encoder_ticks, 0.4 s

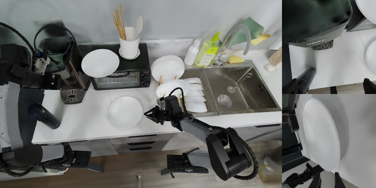R joints 24 77 28 1 -37 57, 236 -91 77, 24 77 -60, -20 -56 -80, 22. L joints 13 76 98 -85 7 10, 268 348 312, 47 -2 -88, 0 -100 2, 93. Camera -95 -47 863, 51 0 -86, 3 -100 3
2326,2925,2365,2061,1631,2699,22,2193,2914,3163,1083,2129,2166,93

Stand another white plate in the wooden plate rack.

2317,2970,2311,2199,1612,2712,22,2193,2914,3163,1083,2129,2166,93
